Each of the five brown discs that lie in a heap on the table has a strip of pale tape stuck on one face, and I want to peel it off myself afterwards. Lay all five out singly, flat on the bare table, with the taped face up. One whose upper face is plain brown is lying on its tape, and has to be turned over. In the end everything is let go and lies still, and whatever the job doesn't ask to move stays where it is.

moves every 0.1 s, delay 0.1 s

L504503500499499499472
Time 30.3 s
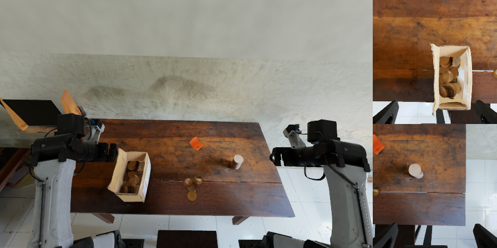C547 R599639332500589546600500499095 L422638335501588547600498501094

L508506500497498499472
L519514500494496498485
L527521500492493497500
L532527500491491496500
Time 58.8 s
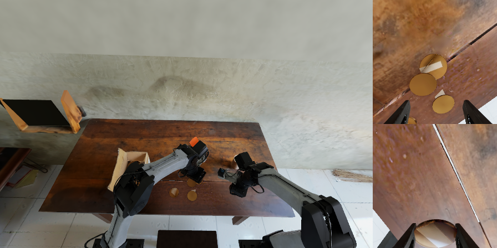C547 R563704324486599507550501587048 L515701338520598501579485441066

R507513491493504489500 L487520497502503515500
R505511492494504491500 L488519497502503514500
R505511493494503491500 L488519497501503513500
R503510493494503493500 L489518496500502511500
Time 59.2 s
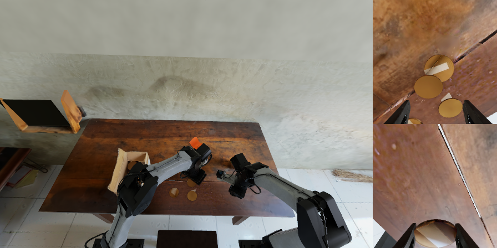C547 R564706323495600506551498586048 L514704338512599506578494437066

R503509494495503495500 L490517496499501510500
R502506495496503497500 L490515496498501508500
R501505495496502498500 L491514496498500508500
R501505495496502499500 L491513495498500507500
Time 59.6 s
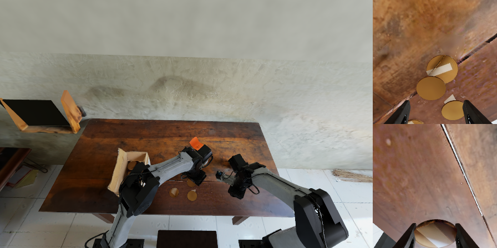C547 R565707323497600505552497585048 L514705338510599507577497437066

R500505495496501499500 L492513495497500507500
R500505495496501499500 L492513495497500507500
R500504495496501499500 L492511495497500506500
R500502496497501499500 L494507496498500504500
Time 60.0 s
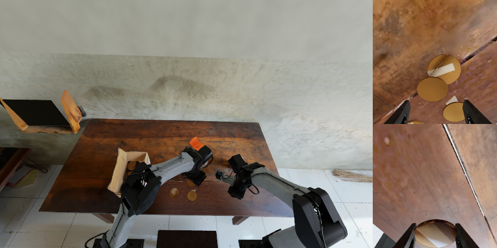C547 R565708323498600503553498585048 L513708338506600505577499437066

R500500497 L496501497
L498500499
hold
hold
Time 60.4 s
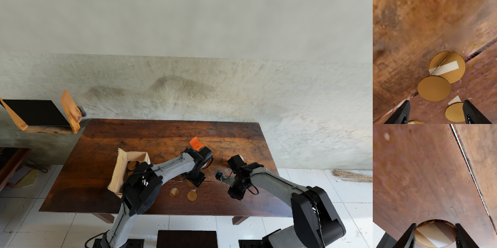C547 R565709321499600501553500585048 L512708338504600505577500437066

R499499502
R499499502
R499499502
hold
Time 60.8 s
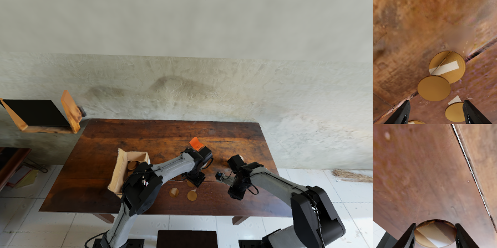C547 R565709321499600501553500585048 L512708338504600505577500437066

hold
R500503501 L499504500
R500506501 L498509500
R500509501 L496513499
R500511501 L496515500
R501511500 L497513501
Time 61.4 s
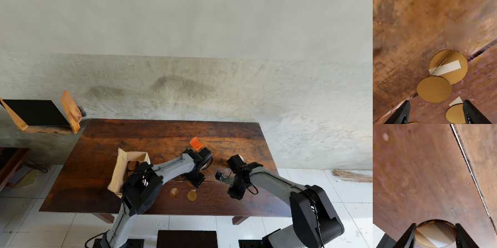C547 R564710322499600501553500585049 L511710337503600504577500437066

R501511498 L499512502
R502512497 L500513502
R502512497 L500513502
R502511497 L500513502
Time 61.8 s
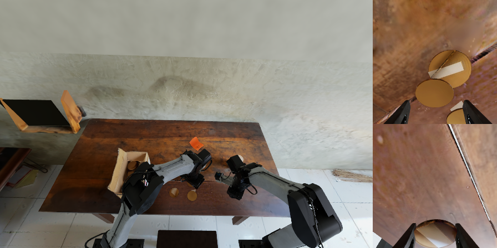C547 R564711323499600502553499585049 L511712337504600505577500437066

R502511497 L499513501
R502509496 L498511500
R502508496 L498510500
R502506496 L498508500
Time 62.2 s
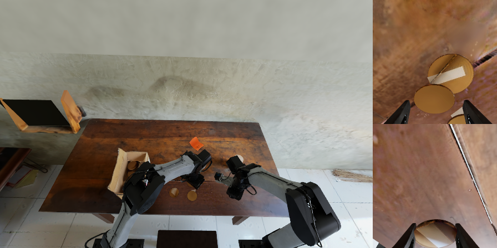C547 R564713323499600502553499585049 L512714337504600505577500437066

R502506496 L498508500
R502506496 L497507500
R502506496 L497507500
R502505496 L498506499
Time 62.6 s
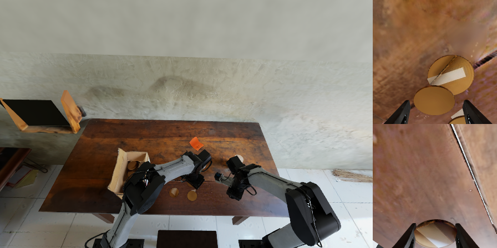C547 R564713322499600502553499585049 L512714337504600505577500436066

R501503498 L499504500
hold
hold
hold
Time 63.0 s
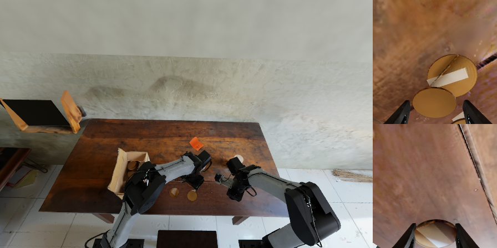C547 R565714322499600502553499585049 L512715337504600504577500436066

hold
hold
R501500499500500500530 L499501500499500501476
R500500500500500500530 L499501500499500501476
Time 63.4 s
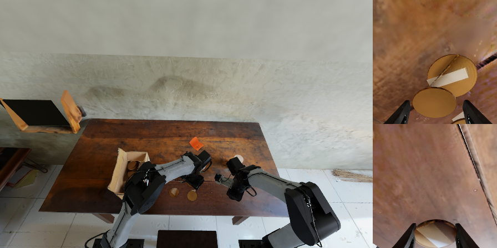C547 R565714322499600502553499585054 L511715337504600505577500436061

R499493503503500501519 L500500500499500500487
R498486507506500502500 L500500500499500500495
R497479510509500504500 L502493501501500499495
R495473512512499506500 L503485503502500497495
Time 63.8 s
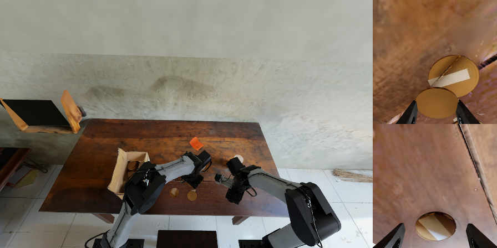C547 R565713322498600503553498585078 L511715337503600505577500436048

R494475510511497511500 L505477504503500494505
R492480507510495514500 L506470505504499491500
R489483505507493518500 L507467505501497485500
R484482506507492521500 L507464504498495479500
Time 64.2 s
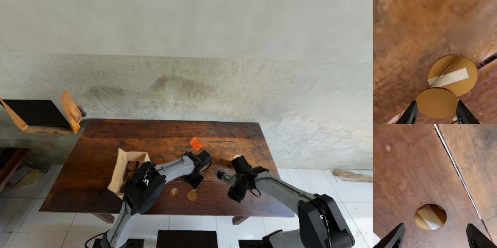C547 R564707324489599512552496585078 L512714337506600504577498436048

R478477509508490523500 L507462504495493474500
R475474509509490524500 L509461503493492472500
R470469509509489525500 L513458501492492470500
R468465509509489525500 L516455499492492469500
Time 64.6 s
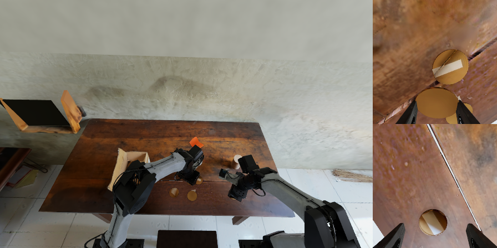C547 R560702325469594515547502588078 L510709338526597497579477444048

R465459510509489525500 L516449497492492468500
R463453513510490526500 L516444497491492468500
R461447517512490526500 L516439497491492468500
R461445517512491527500 L515437497491491468500
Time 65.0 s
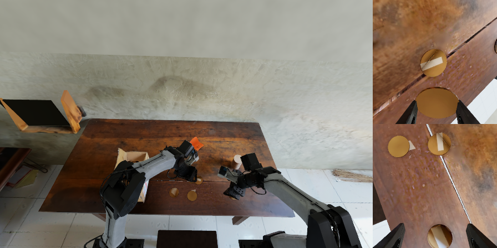C547 R551695326449585514539508592078 L512700337550586491575452455048

R461445516512491526500 L514437495490492468500
R461444515511491526500 L513436495490492468500
R462443514511491527500 L513435496490492468500
R462442514511491527500 L511435496490492468500
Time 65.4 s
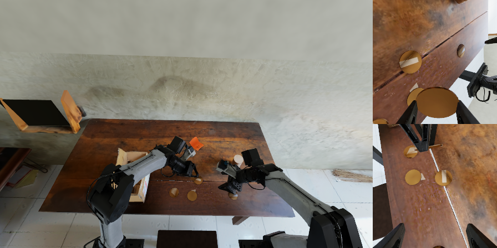C547 R543684330432571516532510594078 L514688336571570488564430469048

R463445511511490527500 L511436496491493467500
R464447510510490527500 L510437497491493467500
R467450510510490527500 L510439497492493467500
R469452509510490527500 L509440499492493467500
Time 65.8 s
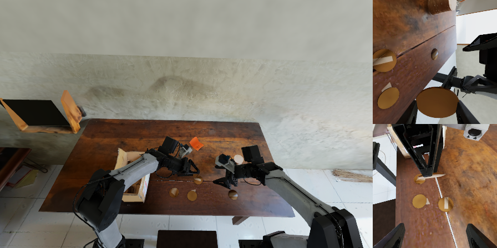C547 R534674332417554515524510597078 L516679335587549489547413486048

R473456508510490527500 L508441500493494466500
R475460506510489527500 L507441501495494466500
R479467502509489526500 L506443502497494468500
R482470501509489526500 L505442501499495469500
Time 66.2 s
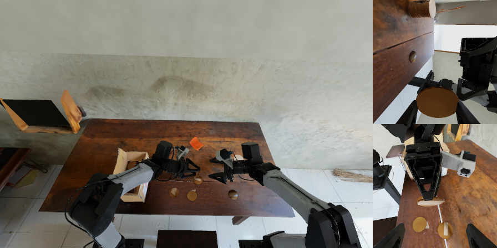C547 R528667335406533512516509598078 L517674334597525495526403503048

R482470500510489525500 L503445501502497474500
R480470500511489525500 L502453500503498479500
R480471499511490521500 L501464498504500485500
R481472497511491517500 L500473497504501490500
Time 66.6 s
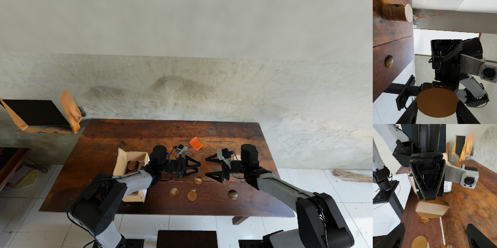C547 R523666336401513507508511599078 L518665336600507499507400506048

R485471497511493513500 L500478496504501493500
R489474496510495510500 L500483496504501495500
R490480496508496507500 L499485496504501496500
R490486496506497505500 L499487496504501496500
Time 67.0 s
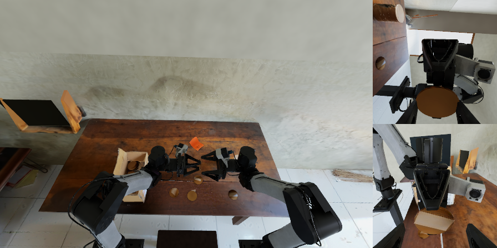C547 R520661336400503503504506600078 L518662336600504499504400506048

R490489496505497503500 L499490496504501497500
R492491498504498502500 L499492497503501498500
R493491499504499502500 L500493498
R495491500504500502500 L500495499
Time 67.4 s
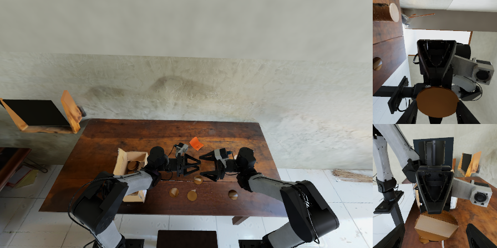C547 R518661335400502501501505600078 L518661335600502498502400504048

R496491500504500502500 L500495499
R497492501504500502500 L500496500
R497492502504500502500 L500498500
R497492502503500501500
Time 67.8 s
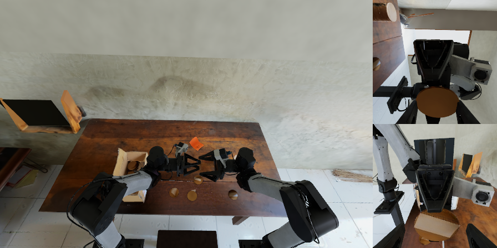C547 R517660335400501500500504600078 L518660335600501498501400502048

R498493501503500501500
R499493502
R499493502
R499494502
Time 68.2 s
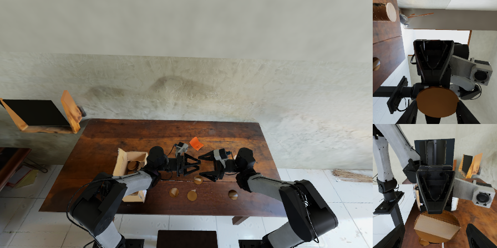C547 R517660335400501500500503600078 L518660335600501498501400502048

R500496501
R500498500
hold
hold
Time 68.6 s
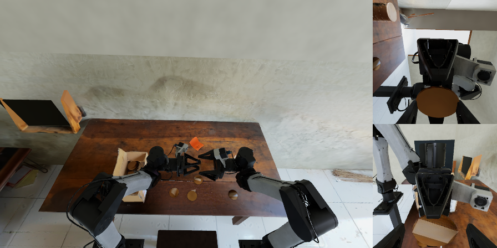C547 R517659335400500500500502600078 L518660335600501498501400503048

R500499500500500500464
R500499500500500500464
R500499500500500500481
R500499500500500500494
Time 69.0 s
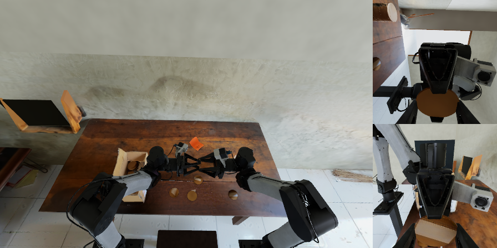C547 R517659335400500500500502600048 L518660335600501499501400503048

R500499500500500500494
R500499500500501500494
R500499500500500500504
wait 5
L500500500500500500519
L500500500500500500519
L500500500500500500512
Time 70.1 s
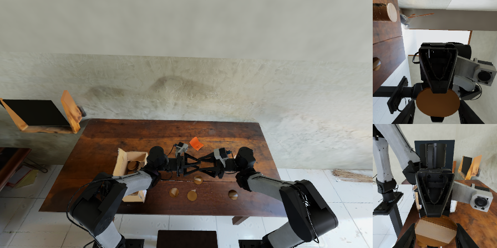C547 R517659335400500500500501600048 L518660335600501499501400503060

R500502499
R500503499
R500502499
R504502499 L498500500
R507502499 L496500501
R515504498499501494500 L494501500499499506500
R520506496498501489500 L492503500499498511500
R528511495498502482500 L492506499498497518500
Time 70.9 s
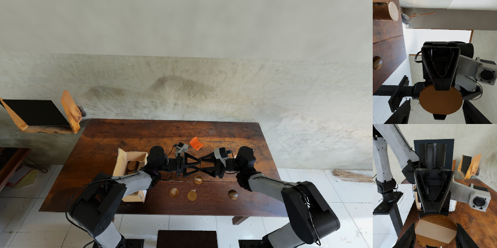C547 R518658335400502502502502600048 L518660334600504498504400503066

R530519494497501477500 L493513499498496523500
R534536489493500473500 L494528497496495528500
R539550483490501471500 L494541494493494531500
R534547481490500476500 L494542492492496526500
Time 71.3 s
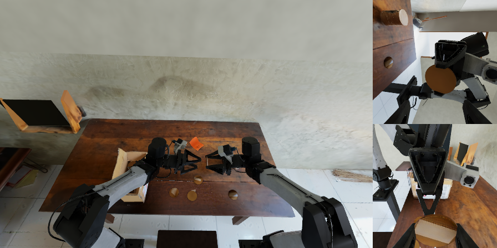C547 R526658337402520506506498600048 L517658335598521502521402501066

R536545478491500477500 L493543489493496525500
R535541478492499478500 L492541490495496524500
R533534482494499481500 L494534491497496521500
R535533484495499480500 L495535491498496522500
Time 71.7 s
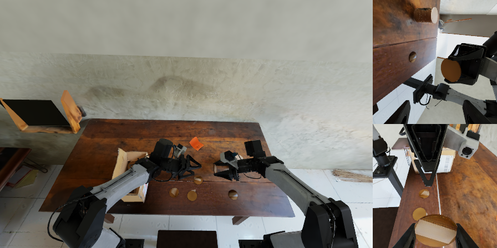C547 R537669333411546507509502600048 L516669332590544502544411507066

R536535484494499479500 L494538491498496523500
R532531486494500482500 L494536492498496521500
R534532486494500481500 L493540492497496522500
R535533486494500481500 L492544492496495524500
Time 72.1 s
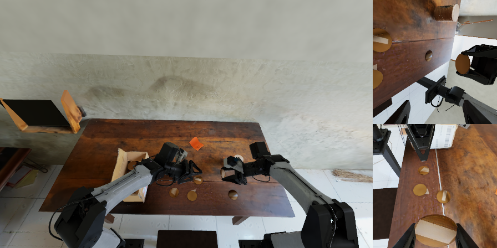C547 R547677331422562508511501599048 L515676328580559504559420508066

R532530487494500483500 L493542493496496523500
R534532485494500482500 L492543492496496524500
R536534483493501481500 L491544493496495525500
R533533482493501483500 L491540493497495523500
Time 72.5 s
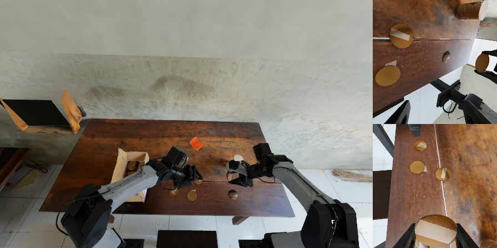C547 R555683330434574509513499599048 L515684326569572504572431511066

R535534480492501482500 L490540492497495524500
R536534480492501480500 L489539492496494525500
R533530481493501483500 L489535494496494523500
R534531480493501481500 L488535493496493525500
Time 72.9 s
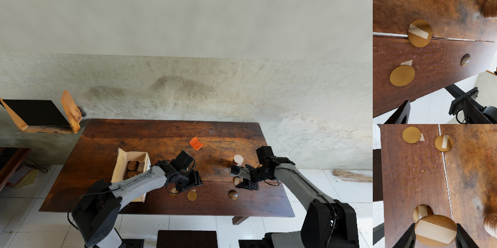C547 R567692328452587508516499599048 L516693323552585503584448512066

R534530481493501480500 L486534493495492526500
R529525484494501483500 L486529494496493523500
R527522487495501482500 L485528493496493524500
R524521488495501483500 L482527493496493525500
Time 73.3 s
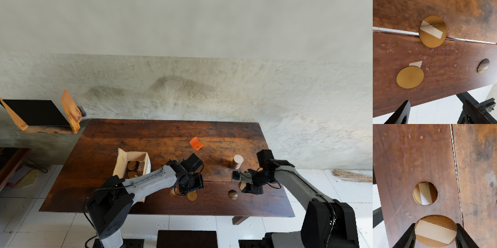C547 R574698325467594506517500599048 L516697322539592503591461514066

R522520488495502483500 L484525493496493525500
R515516488495502488500 L483522493496494520500
R511515489495502489500 L481522493496494519500
R508515489495502490500 L480521494496494519500
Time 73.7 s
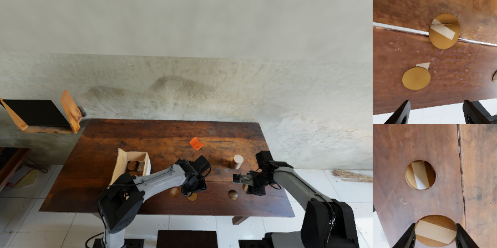C547 R581702325483598506518497598048 L516701322525597503595475517066

R508516488495502491500 L484521495497494519500
R508517488495502491500 L484521493497495518500
R506515488495502493500 L483519493497495516500
R504515489494502493500 L483518494497495516500
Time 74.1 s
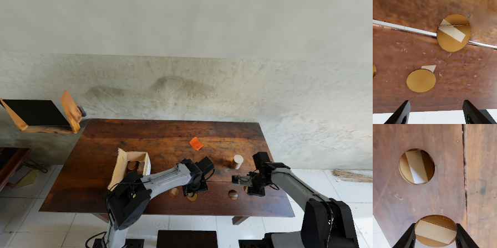C547 R583704324493600506519495598048 L516703322515599502597485519066

R503516489494502493500 L483519495497495516500
R503516489494501495500 L484518495497496514500
R502515488494501497500 L484517494498497512500
R502513488494501499500 L484514494498497510500
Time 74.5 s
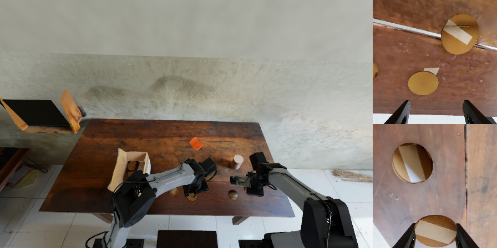C547 R584705325500600507520493598048 L515705322509600502597491520066

R500512488494501500500 L485513495498497509500
R500512487493501501500 L486513494498497509500
R500512487493500501500 L486513494498497509500
R499510489494500501500 L487512495498497508500
